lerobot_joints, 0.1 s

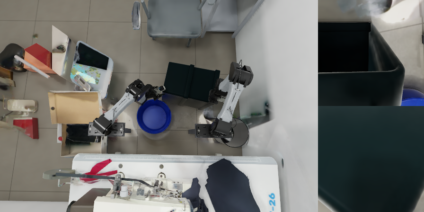R joints 144 200 96 67 26 17, -318 18 368, -32 78 -53, 92 39 2, 46. L joints 163 161 56 14 4 85, -246 398 433, 4 7 -100, 98 -20 2, 0. Camera 18 -6 1705, -16 0 -99, -2 100 0
{"right_j1.pos": 143.7, "right_j2.pos": 199.8, "right_j3.pos": 96.4, "right_j4.pos": 67.0, "right_j5.pos": 26.0, "right_j6.pos": 16.9, "right_grip.pos": 50, "left_j1.pos": 163.3, "left_j2.pos": 161.4, "left_j3.pos": 56.4, "left_j4.pos": 14.0, "left_j5.pos": 4.2, "left_j6.pos": 84.9, "left_grip.pos": 0}

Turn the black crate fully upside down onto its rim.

{"right_j1.pos": 143.0, "right_j2.pos": 198.4, "right_j3.pos": 96.8, "right_j4.pos": 69.6, "right_j5.pos": 28.4, "right_j6.pos": 17.4, "right_grip.pos": 50, "left_j1.pos": 163.0, "left_j2.pos": 163.3, "left_j3.pos": 57.3, "left_j4.pos": 15.5, "left_j5.pos": 4.4, "left_j6.pos": 86.1, "left_grip.pos": 0}
